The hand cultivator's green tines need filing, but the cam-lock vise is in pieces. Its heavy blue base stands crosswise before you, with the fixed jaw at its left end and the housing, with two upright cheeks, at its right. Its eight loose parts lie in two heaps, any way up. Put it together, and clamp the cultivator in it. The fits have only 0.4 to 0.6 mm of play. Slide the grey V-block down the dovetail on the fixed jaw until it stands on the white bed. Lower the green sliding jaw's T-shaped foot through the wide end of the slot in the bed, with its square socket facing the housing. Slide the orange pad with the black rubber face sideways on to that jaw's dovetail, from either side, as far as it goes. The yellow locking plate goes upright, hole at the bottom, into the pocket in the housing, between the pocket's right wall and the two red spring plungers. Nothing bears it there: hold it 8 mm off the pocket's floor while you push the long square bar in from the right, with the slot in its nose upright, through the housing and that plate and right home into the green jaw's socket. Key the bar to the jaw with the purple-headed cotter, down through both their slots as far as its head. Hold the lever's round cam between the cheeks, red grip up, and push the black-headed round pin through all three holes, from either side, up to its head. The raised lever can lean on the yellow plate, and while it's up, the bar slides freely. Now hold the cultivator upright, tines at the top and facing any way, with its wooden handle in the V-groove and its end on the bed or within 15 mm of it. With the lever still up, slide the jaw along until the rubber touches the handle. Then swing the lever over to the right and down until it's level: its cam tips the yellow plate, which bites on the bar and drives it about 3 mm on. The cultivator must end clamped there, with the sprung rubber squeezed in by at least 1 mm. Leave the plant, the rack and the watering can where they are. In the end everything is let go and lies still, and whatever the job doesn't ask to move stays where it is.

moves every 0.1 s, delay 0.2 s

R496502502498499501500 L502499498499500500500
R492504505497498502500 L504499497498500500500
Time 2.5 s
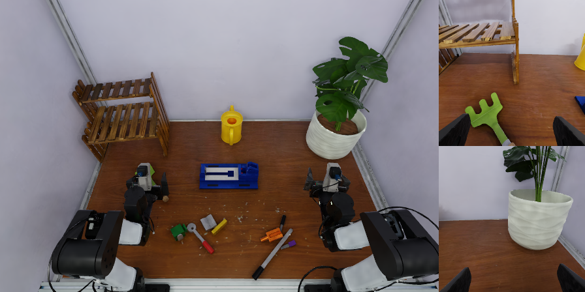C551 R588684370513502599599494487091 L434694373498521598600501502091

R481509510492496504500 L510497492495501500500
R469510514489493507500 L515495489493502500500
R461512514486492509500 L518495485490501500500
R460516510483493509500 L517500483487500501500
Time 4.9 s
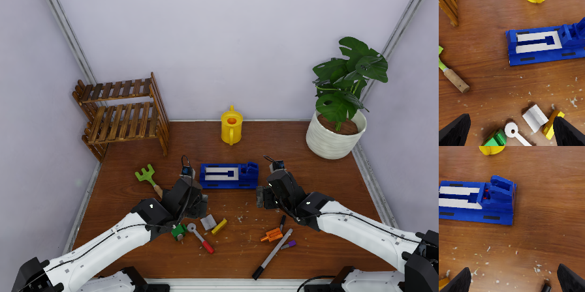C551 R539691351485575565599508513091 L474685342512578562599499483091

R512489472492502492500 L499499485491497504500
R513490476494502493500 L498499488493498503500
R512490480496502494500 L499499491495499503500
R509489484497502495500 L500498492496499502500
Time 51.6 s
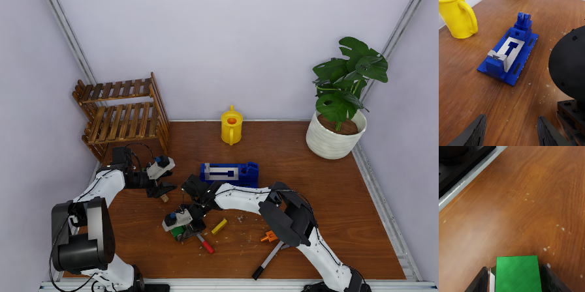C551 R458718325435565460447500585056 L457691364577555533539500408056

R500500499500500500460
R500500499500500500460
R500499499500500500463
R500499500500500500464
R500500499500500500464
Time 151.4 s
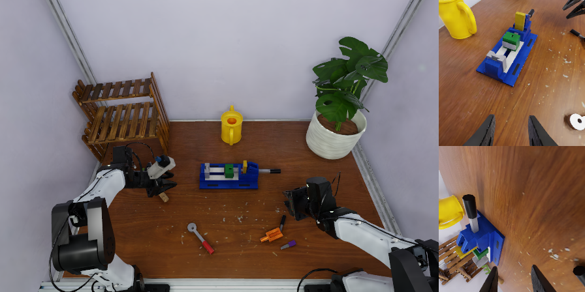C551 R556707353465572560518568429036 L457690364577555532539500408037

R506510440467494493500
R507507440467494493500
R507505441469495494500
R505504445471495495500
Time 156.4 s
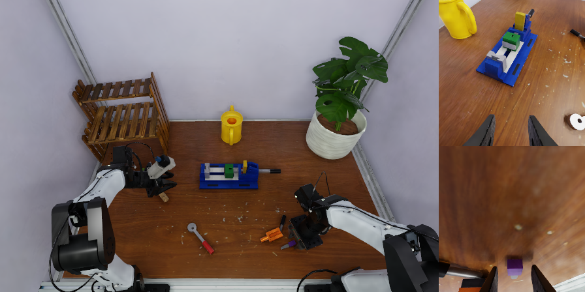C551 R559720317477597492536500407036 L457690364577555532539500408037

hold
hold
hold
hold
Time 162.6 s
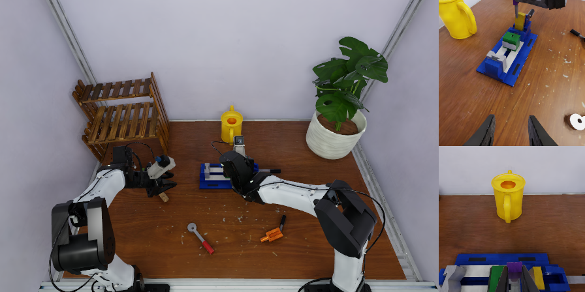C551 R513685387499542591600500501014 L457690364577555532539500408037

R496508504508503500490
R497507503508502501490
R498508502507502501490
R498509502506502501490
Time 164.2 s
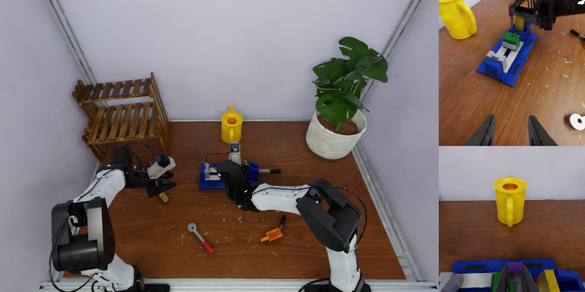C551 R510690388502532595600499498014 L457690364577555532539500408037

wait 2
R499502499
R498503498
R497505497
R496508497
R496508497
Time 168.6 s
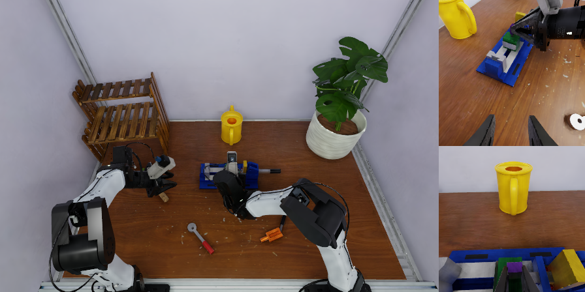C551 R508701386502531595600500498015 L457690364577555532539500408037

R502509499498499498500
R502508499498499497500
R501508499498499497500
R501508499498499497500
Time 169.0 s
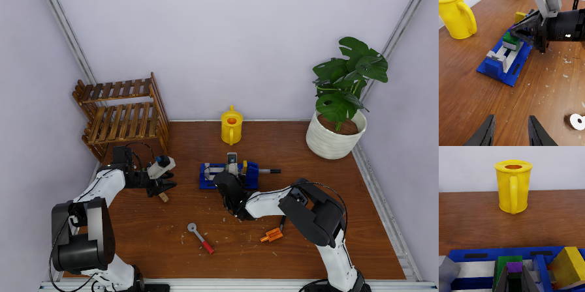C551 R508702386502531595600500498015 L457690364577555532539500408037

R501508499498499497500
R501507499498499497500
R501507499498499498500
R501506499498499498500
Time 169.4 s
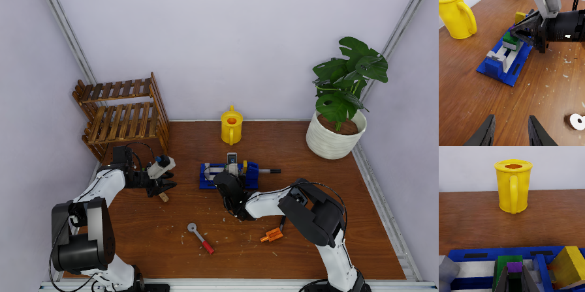C551 R508702386502531595600500498015 L457690364577555532539500408037

R502506499498499498500
R501505499
R501505499
R501505499
R501505499
R501504499
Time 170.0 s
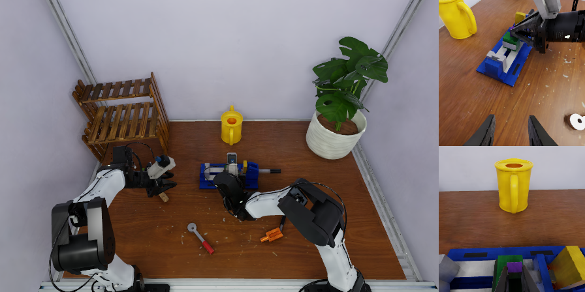C551 R508702386501531595600500499015 L457690364577555532539500408037

R501504499
R501504499
R501504499
R501504499
R501504499
R501504499
R502504499
R502503499
R501503500
R501502499
R501502499
R501502499
R501502500
R501502500
R501502499
R500502499
R501502499
R501502500
R501502500499500499514
R501502499499500499514
R499497501501501501508
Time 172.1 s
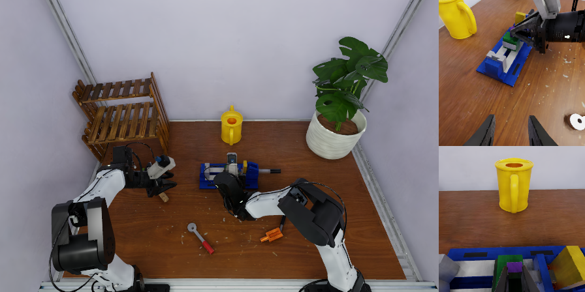C551 R508704386501533594600497499020 L457690364577555532539500408037

R497496502
R497495502
R496496502
R496496502
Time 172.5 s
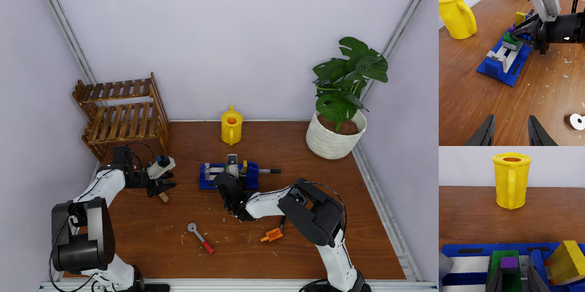C551 R509704386503533594600497498028 L457690364577555532539500408037

R497496502
R497493500
R497492497
R498486491
R498480486501498501500
R501478479500494500524
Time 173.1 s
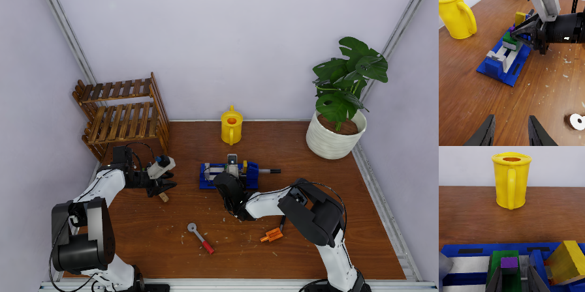C551 R509704386503533594600497498028 L457690364577555532539500408037

R503476476500491499523
R505477476500486498512
R504475479500482498500
R504469482502479501500
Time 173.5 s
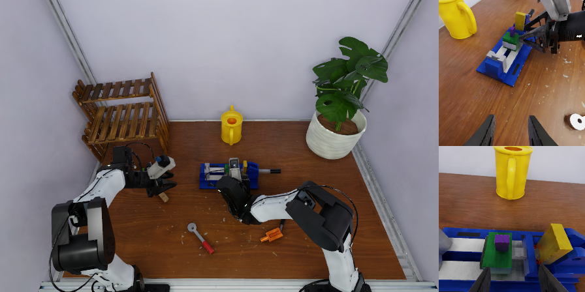C551 R512706379500540592599490504051 L457690364577555532539500408037

R503464486503478502500
R503464488504477502500
R502465489504476502500
R501467487504475502500
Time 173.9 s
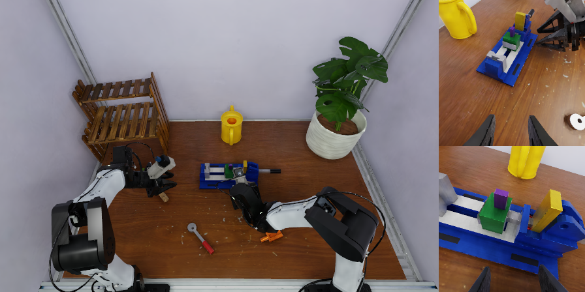C551 R517709369485551585595483527051 L457690364577555532539500408037

R502469487504475501500
R501471486504474501500
R502472485503474500500
R502473484503474499500
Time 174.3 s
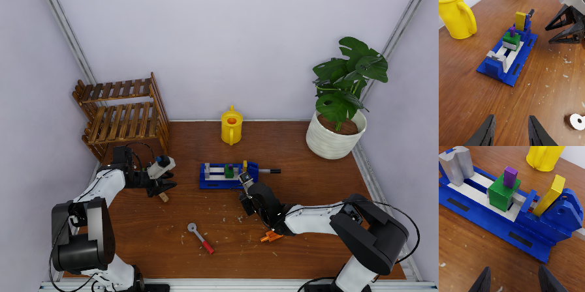C551 R523709362468560573584482552051 L457690364577555532539500408037

R502474484503473499500
R503477483503473498500
R505480482503473498500
R505481481503473497500
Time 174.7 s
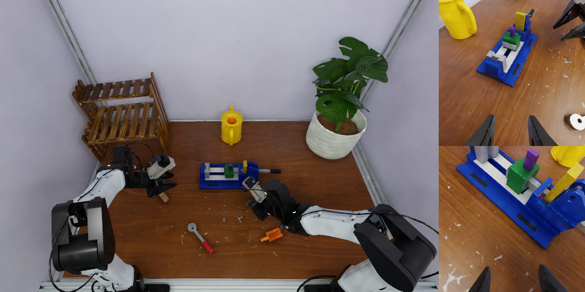C551 R528708355455567559568483571051 L457690364577555532539500408037

R506482480503472497500
R506482481502472497500
R507482482502472497500
R506480483503472498500
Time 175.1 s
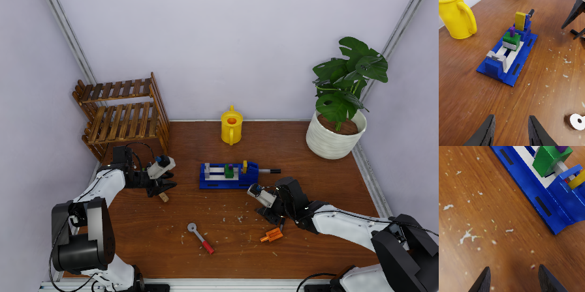C551 R532710348449574544551485585051 L457690364577555532539500408037

R505478485505471498500
R505478486505471498500
R506480486505471498500
R508482486504471498500
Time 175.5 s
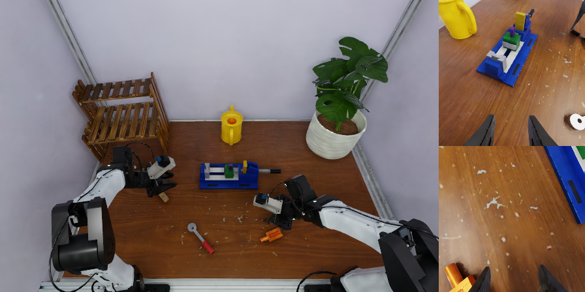C551 R538711338446581521525492597051 L457690364577555532539500408037

R509486484503471497500
R509489485502473497500
R508490486503475497500
R507490490504479498500
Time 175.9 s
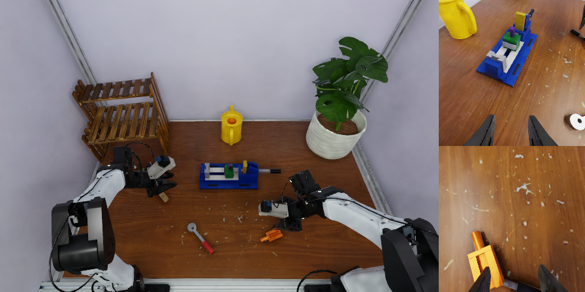C551 R542710332447585505503496600051 L457690364577555532539500408037

R505489495504482500500
R504489499505486501500
R502490502506488501500
R501490503506489501500
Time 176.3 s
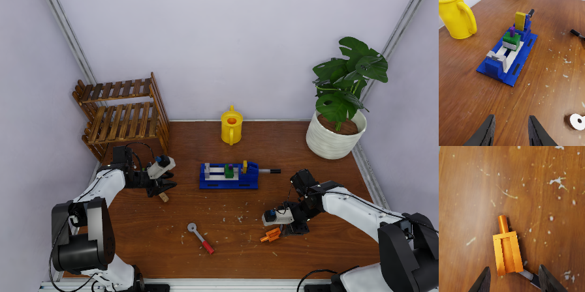C551 R545710326451587490483501599051 L457690364577555532539500408037

R500490506506491501500
R500490507506492501500
R501491507507492501500
R501492508507494501500
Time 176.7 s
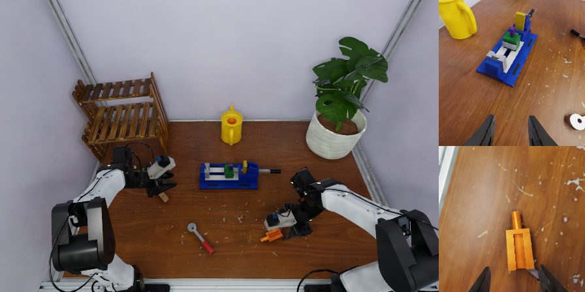C551 R547710323453587484474504596051 L457690364577555532539500408037

R499492511508496501500
R498492513508498501500
R498492514508498502500
R498492515508499502500
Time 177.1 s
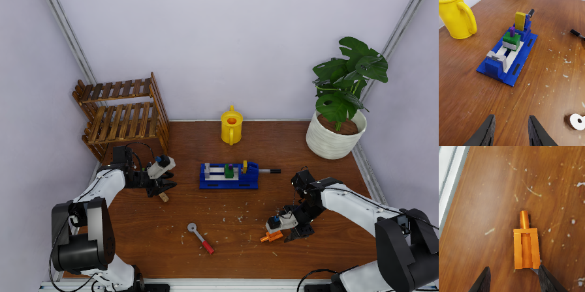C551 R548710321455587480470506595051 L457690364577555532539500408037

R498492515508499501500
R498493513508499501500
R498495509506499501500
R499497507505499501500
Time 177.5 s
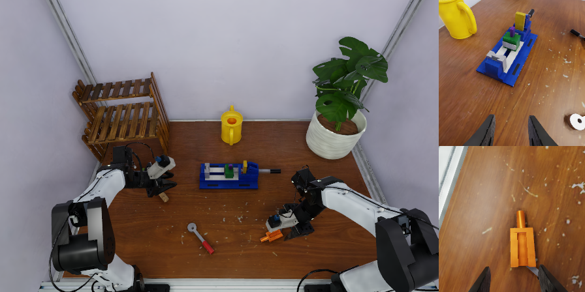C551 R547709323454587482469503595051 L457690364577555532539500408037

R499498505504500501500
R499498504
R500499502
hold
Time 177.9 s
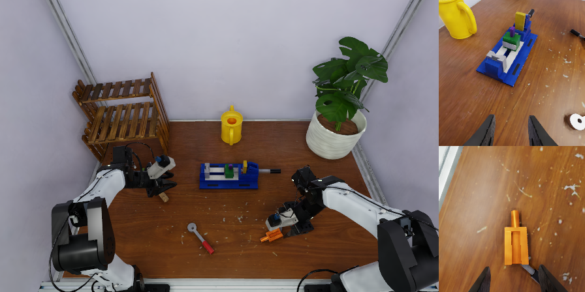C551 R547708325454587485468499595051 L457690364577555532539500408037

hold
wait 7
R499506499
R498511498
R496517498499500499500
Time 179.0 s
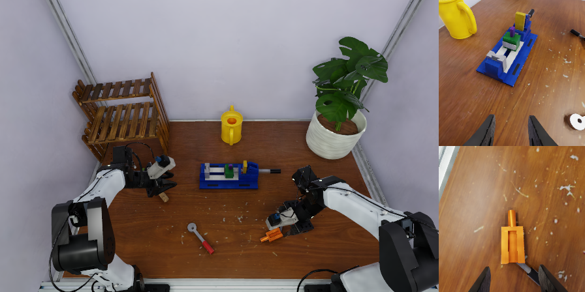C551 R547708325453587487468497595051 L457690364577555532539500408037

R494520499
R493521500
R494516500
R495514501
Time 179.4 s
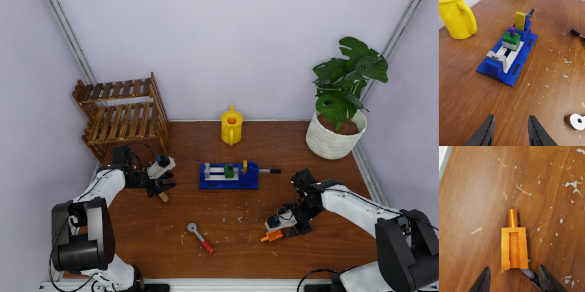C551 R547712325453587487469498595051 L457690364577555532539500408037

R495512500
R495513499
R495513498
R496511498
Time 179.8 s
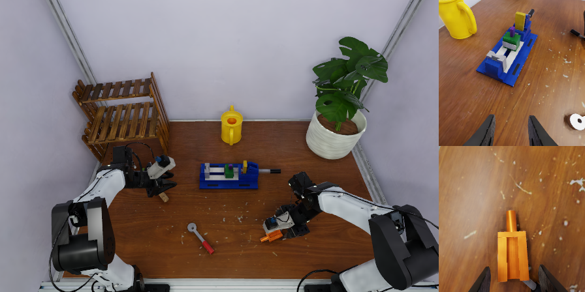C551 R546715325453588487469497595051 L457690364577555532539500408037

R496511498
R496511497
R496509497
R497507497
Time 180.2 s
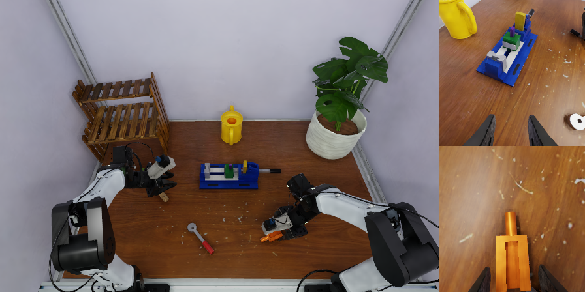C551 R545718325453588488469497595051 L457690364577555532539500408037

R498505498
R498505497
R498505497
R499504497
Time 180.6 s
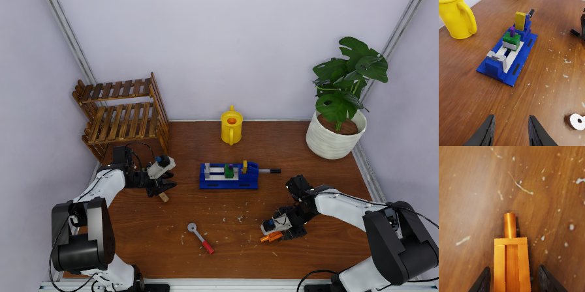C551 R544719325453588488469497595051 L457690364577555532539500408037

R500502498
hold
hold
hold
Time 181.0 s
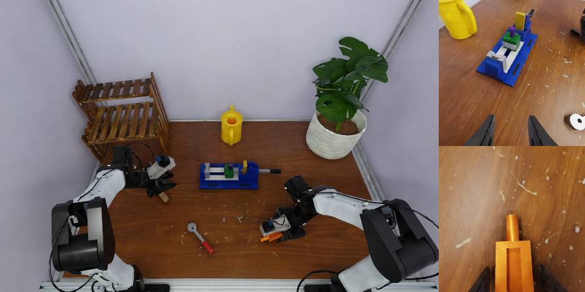C551 R544720325454588486469498595051 L457690364577555532539500408037

R500500499499500500460
R500500499499500500460
R500500499499500500468
R500500500499500500469
R500500500499500500469
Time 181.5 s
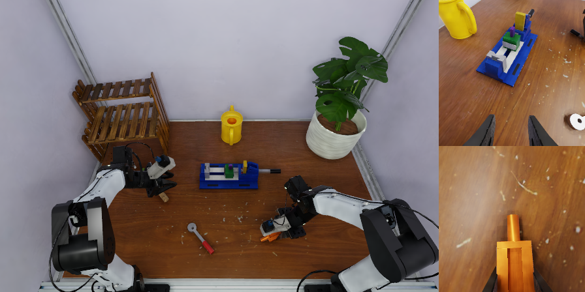C551 R544720325454588486469498595032 L457690364577555532539500408037

R500493499
R500485499
R500478499
R499471502
R498475503
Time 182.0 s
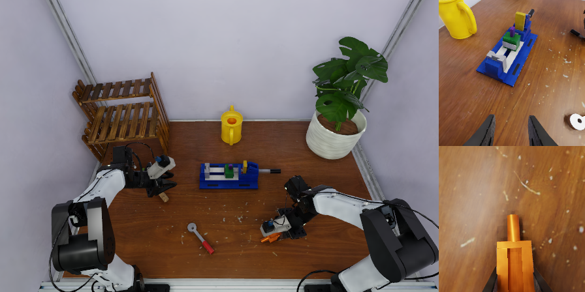C551 R545718324455588484469501595032 L457690364577555532539500408037

R499483502
R500490500
R500492501
R499492502
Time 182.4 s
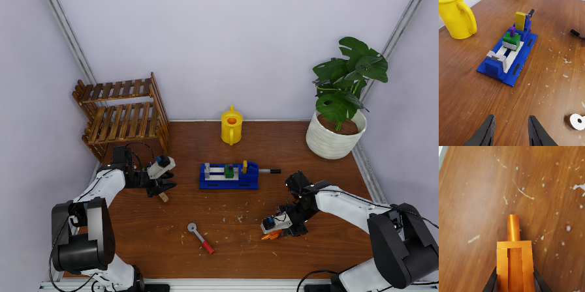C551 R544714324455588484469501595032 L457690364577555532539500408037

R498492503
R498492504
R498493504
R499496502
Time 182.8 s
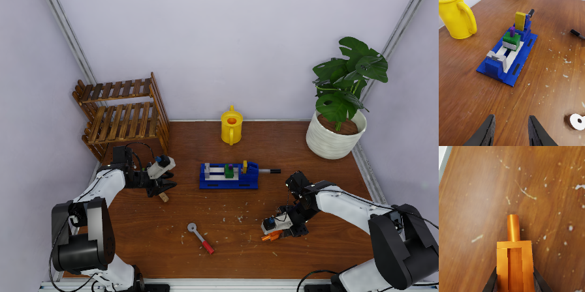C551 R544713324454588485469501595032 L457690364577555532539500408037

hold
hold
hold
hold
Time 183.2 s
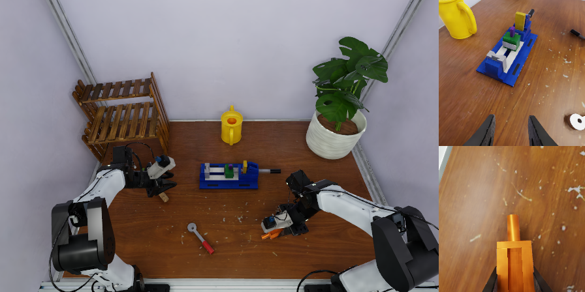C551 R544712324454588485469499595032 L457690364577555532539500408037

R497497506502501502490 L507500498499500499500
R495493512503502504490 L513499497498501499500
R489485524506503508490 L526497495495502498500
R484478534509504512490 L537495493493503498500
R483478535509504514490 L536495493493503498500
R482478536509504515490 L536494494492502498500
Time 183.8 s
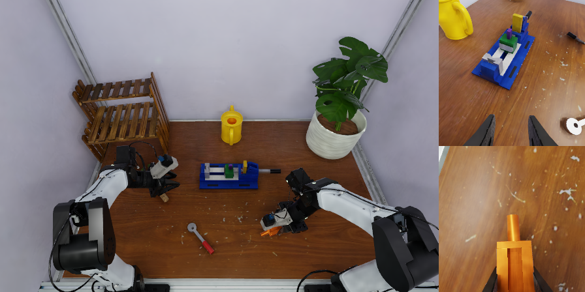C551 R542709329451587490470494595032 L463690363579555527536495407037

R482477537508504516490 L537494495492501498500
R480476540509504517490 L541492495491501498500
R484482531507503514490 L530492499495500499500
R484483530506503513490 L529491501495500499500
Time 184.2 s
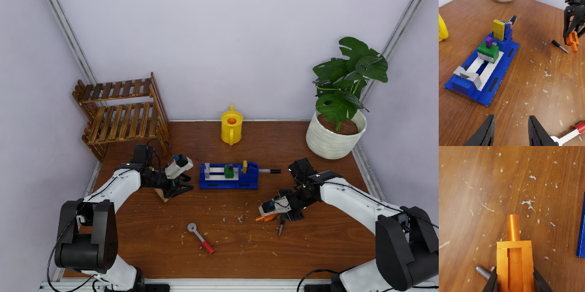C551 R539702337442581498474484595032 L475690359581555519532485406037

R484483530506503513490 L533490502495500499500
R483479536508504515490 L540489501493501498500
R486484530507503512490 L532493501495501499500
R489487524506502511490 L531496502493500499495
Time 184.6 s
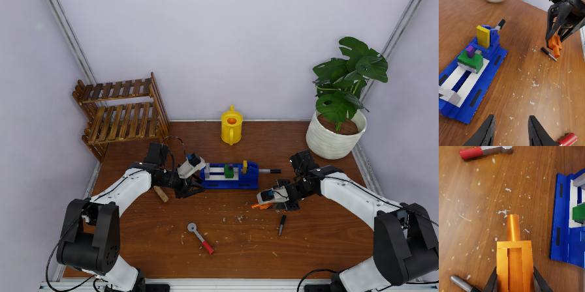C551 R535697345434575505479475595032 L485688356583555512528477407037

R490489520505502509490 L534497502492500499495
R491490520504502509490 L540496502492501498495
R492491518504501507490 L534496501495501498500
R494494515503501506490 L528497502495500499500
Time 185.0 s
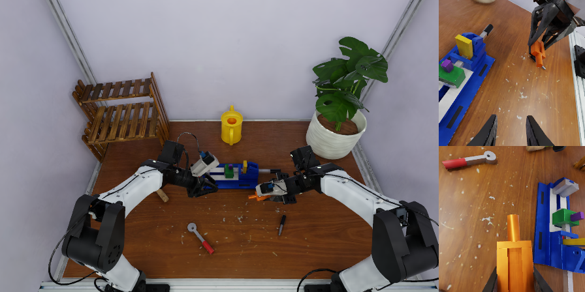C551 R533694350429570510484470594032 L496686354584554504525469408032

R496496511502500505490 L525496504496499499500
R497498509502500504490 L525496505497500499500
R497498509502500504490 L524497503497500499500
R496498509502500504490 L520498504
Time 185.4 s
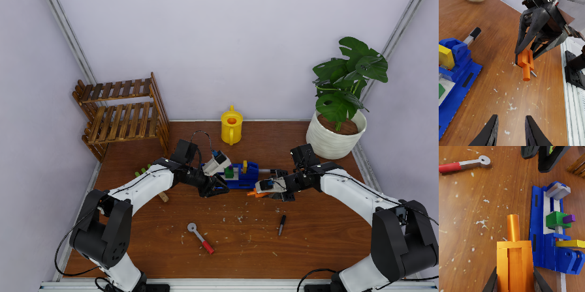C551 R532692352427568511485468594032 L505685352585553499522462410030

R497498508502500503490 L516498505499500499500
R498497506 L515499505
R499498503 L514499506500500499500
L514499504
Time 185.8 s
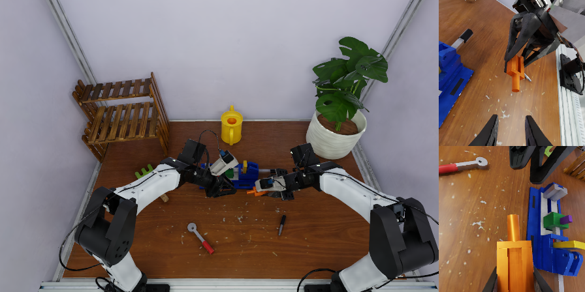C551 R531692354426566512486466593032 L510685351585552495521458412030

L514498505500500499500
L513497505
L511498506
L508499506
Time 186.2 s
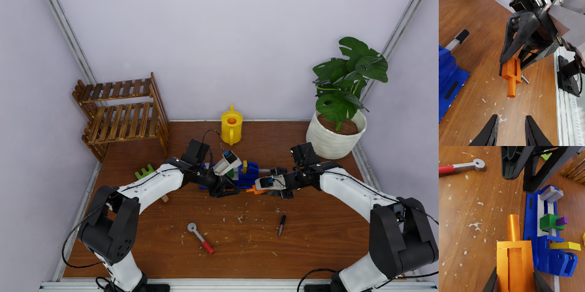C551 R531691355425565513486465593032 L513685351585552494521456413030

L507500506
L506500506
L506500506
L506500506
